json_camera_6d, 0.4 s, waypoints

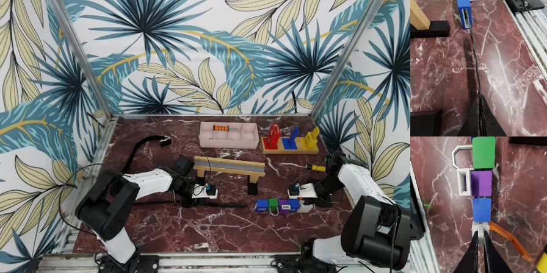R 390 252 816, -22 63 74, 1 -76 65, 8. L -1 265 844, 65 58 49, -19 75 -64, 4. Camera 865, 1 -63 -77
{"right": {"position": [0.390, 0.252, 0.816], "rotation": [-0.975, -0.151, -0.166, 0.007, -0.760, 0.649], "gripper": 0.008}, "left": {"position": [-0.001, 0.265, 0.844], "rotation": [0.734, -0.326, -0.596, -0.185, 0.748, -0.637], "gripper": 0.004}}

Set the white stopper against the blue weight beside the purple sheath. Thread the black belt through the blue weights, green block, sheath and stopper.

{"right": {"position": [0.390, 0.252, 0.818], "rotation": [-0.976, -0.146, -0.164, 0.007, -0.767, 0.641], "gripper": 0.000}, "left": {"position": [0.027, 0.266, 0.852], "rotation": [0.744, -0.322, -0.586, -0.177, 0.750, -0.638], "gripper": 0.000}}
